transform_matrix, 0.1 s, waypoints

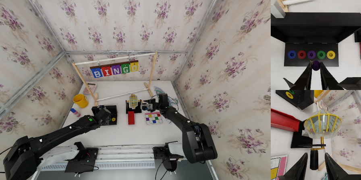R 338 -151 137, 49 71 -50, 69 4 73, 44. L 229 182 78, 50 5 -87, 7 -100 -1, 21. Camera -56 -60 791, 64 -2 -77, -2 -100 1
right matrix: -0.537 0.687 0.490 0.338 0.702 0.042 0.711 -0.151 0.468 0.726 -0.505 0.137; gripper: 0.044
left matrix: 0.865 0.069 0.497 0.229 0.054 -0.998 0.045 0.182 0.498 -0.012 -0.867 0.078; gripper: 0.021

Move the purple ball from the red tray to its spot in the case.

right matrix: -0.537 0.688 0.487 0.338 0.698 0.039 0.715 -0.151 0.473 0.724 -0.501 0.136; gripper: 0.045
left matrix: 0.842 0.067 0.535 0.243 0.047 -0.998 0.051 0.203 0.537 -0.018 -0.844 0.074; gripper: 0.016
